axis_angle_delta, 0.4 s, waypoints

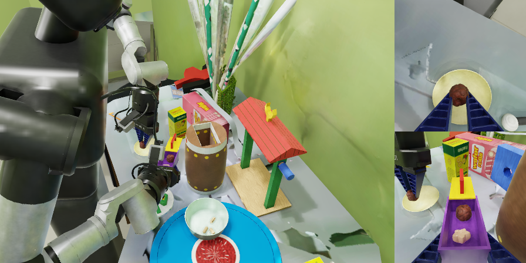R 200 90 80, 31 86 -40, 94 -35 -1, 52. L 129 239 50, -20 -17 -96, -64 77 0, 20. Camera 169 -611 851, 14 73 -67, 98 -19 0

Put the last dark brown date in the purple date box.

right position: 0.0 0.0 0.0; gripper: 1.1
left position: 5.3 -7.9 6.7; rotation: -0.57 0.39 0.73 25.2; gripper: 1.6
